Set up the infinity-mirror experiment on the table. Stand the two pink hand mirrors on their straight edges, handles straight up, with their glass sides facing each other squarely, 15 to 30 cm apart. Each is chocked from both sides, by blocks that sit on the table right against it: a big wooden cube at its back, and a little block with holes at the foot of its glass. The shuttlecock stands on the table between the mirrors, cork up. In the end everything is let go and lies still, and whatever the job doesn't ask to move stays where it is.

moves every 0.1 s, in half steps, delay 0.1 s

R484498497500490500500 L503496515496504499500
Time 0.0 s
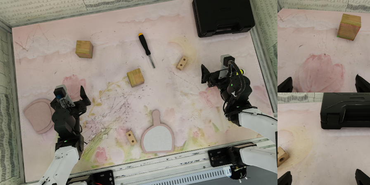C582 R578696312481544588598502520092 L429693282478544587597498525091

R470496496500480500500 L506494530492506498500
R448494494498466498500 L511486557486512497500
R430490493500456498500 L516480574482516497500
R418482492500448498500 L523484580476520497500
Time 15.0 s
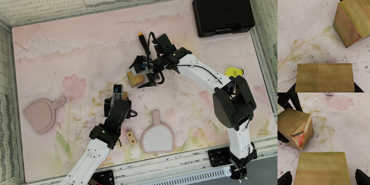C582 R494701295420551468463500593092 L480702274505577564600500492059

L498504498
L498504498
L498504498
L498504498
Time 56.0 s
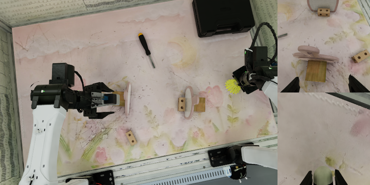C582 R609698291528595516555498417032 L477668263565576502501502400071

R464476452506460501500 L493508454494474552500
R462480452506462501500 L499512453494472552518
R462482454506462501500 L501512453494470552518
R462482454506462501500 L504516456494468552509
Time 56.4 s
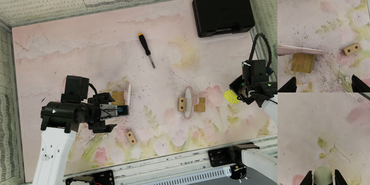C582 R604697282524595521570498428032 L479670253544590502508499400089

R462486452506464501500 L506520458494466552500
R463490450504464501500 L510524459494466552500
R463492448504464501500 L510526459494466554500
R465496447502464500500 L511526461492464553500
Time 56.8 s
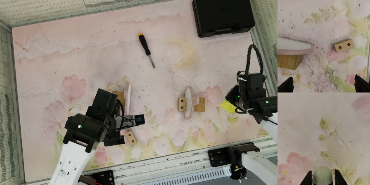C582 R598696274520594527582499442032 L484674245521598502516498401089

R466498445502464500500 L513530464492464553500
R465502447502464500500 L516536470490464553500
R466504445502464500500 L521532476492464551500
R467508449502466500500 L521526484495466546500
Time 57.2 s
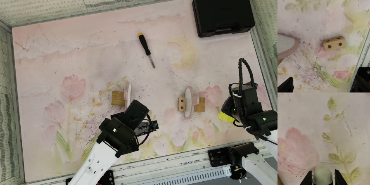C582 R593697265514594531591499459032 L489681237495600494527495404089

R472508456502470500500 L519522487496470542500
R478508465502474502500 L514516490495474536500
R488504479502484502500 L505504495499480524500
R489504486502486502500 L503502496500484520500
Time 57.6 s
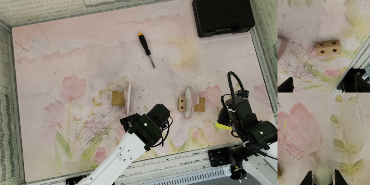C582 R590699258510594532596499472032 L493686235479597487537496407089

R488506489502486502500 L503500496501486518500
R488508489502486502500 L509502498498488520500
R487506491504486503500 L509506498499490518500
R487504495506488503500 L505504497499492518500
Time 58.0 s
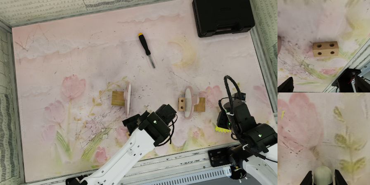C582 R589702255509595531598498478032 L495688234472595483542496409089

R484502497506488503500 L505502497499492518500
R486502499505488505500 L505502497499494518500
R487498504507490505500 L502498498499494514500
R489494506507494505500 L496494499500496510500
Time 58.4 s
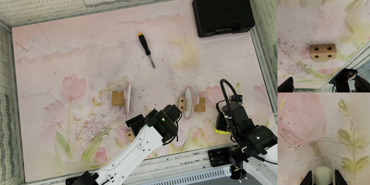C582 R588704254508595530598497483032 L497689233468593481544497410089

R488492508507496505500 L494490501502498509500
R490492510507498505500 L494490501503498507500
R490492510507498505500 L495492503503498507500
R490492510507498505500 L495492503503498507500
